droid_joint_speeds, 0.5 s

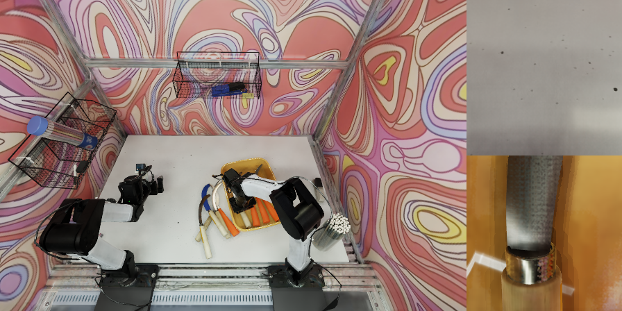R joints 37 105 63 -44 3 14, 265 -114 25, 8 -2 -100, 39 -92 5, 32. L joints -1 89 22 41 -3 -1, 383 307 85, 89 4 -45, 4 -100 0, 93. Camera -139 -72 883, 64 0 -77, 0 -100 0

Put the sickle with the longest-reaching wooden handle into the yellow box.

[0.09, -0.19, 0.56, -0.71, -0.01, 0.13, 0.64, 0.00, 0.00, 0.00, 0.00, 0.00, 0.00, 0.00]
